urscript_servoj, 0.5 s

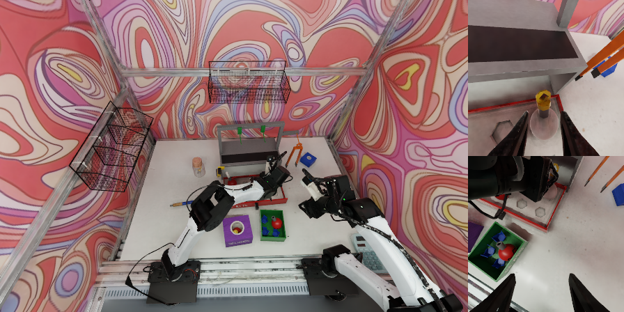R joints 13 47 47 -56 -8 -14, 206 -231 175, 49 27 -83, 49 -87 1, 64. L joints -56 129 94 -5 -32 -37, 404 -126 95, 80 -23 -56, -15 -97 19, 40. Camera -140 69 891, 64 -1 -77, -2 -100 -1
servoj([0.2325, 0.8199, 0.8177, -0.9802, -0.1444, -0.2403]) # right
rq_move(85) # right
servoj([-0.9766, 2.2530, 1.6419, -0.0893, -0.5567, -0.6478]) # left
rq_move(148) # left

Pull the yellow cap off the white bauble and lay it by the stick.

rq_move(83) # right
servoj([-0.9559, 2.3225, 1.7144, -0.0830, -0.5377, -0.6322]) # left
rq_move(149) # left
